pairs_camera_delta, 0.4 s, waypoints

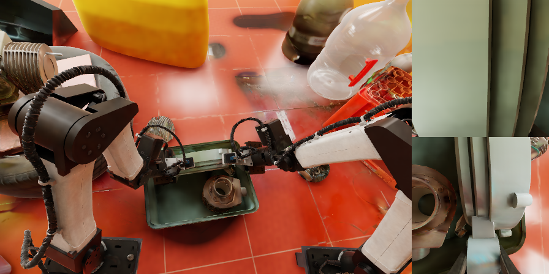R 111 80 692, -54 18 82, -7 -98 17, 32. L -111 106 712, 39 10 92, 16 97 -17, 66. Camera 797, 6 -47 -88

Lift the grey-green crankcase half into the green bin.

R: position x=+10 y=-27 z=+25 rotation rx=+4.2 ry=+1.2 rz=+1.8 grip=-32 | L: position x=-40 y=+4 z=+32 rotation rx=+3.1 ry=-10.5 rz=-1.6 grip=-41
